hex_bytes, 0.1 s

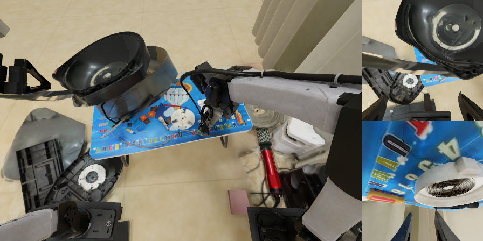R 151 490 317, 32 87 38, -76 -1 65, 28. L -343 242 220, 3 89 45, 100 -1 -4, 92. Camera 542, -2 88 47, 100 2 0

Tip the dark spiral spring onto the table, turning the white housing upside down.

8167FD8248067F97FDB2D800800800800800800000
